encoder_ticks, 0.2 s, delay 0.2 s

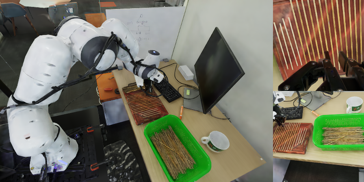R joints 18 36 7 -108 -8 143 36, 573 263 133, -1 0 -100, 13 99 -1, 24. Camera 249 -327 875, 25 62 -74, 95 -31 6
2251,2460,2127,817,1955,3679,2460,24

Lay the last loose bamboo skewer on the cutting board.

2211,2382,2105,735,1981,3694,2474,24
